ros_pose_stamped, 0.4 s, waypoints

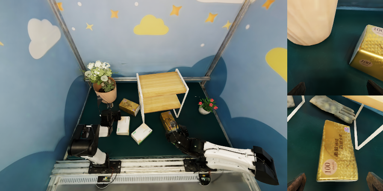R 205 -152 105, 84 10 -53, 28 -92 27, 91. L 379 295 52, 88 -2 -48, 0 -100 4, 92. Camera -118 75 875, 63 -3 -78, -2 -100 2
right_pose: {position: {x: 0.2050, y: -0.1522, z: 0.1055}, orientation: {x: 0.854, y: 0.190, z: 0.482, w: 0.049}}
right_gripper: {position: 0.0913}
left_pose: {position: {x: 0.3787, y: 0.2954, z: 0.0522}, orientation: {x: 0.861, y: 0.008, z: 0.508, w: 0.017}}
left_gripper: {position: 0.0918}

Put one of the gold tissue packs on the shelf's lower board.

right_pose: {position: {x: 0.2248, y: -0.1485, z: 0.0874}, orientation: {x: 0.844, y: 0.213, z: 0.486, w: 0.069}}
left_pose: {position: {x: 0.3787, y: 0.2954, z: 0.0523}, orientation: {x: 0.861, y: 0.008, z: 0.508, w: 0.017}}
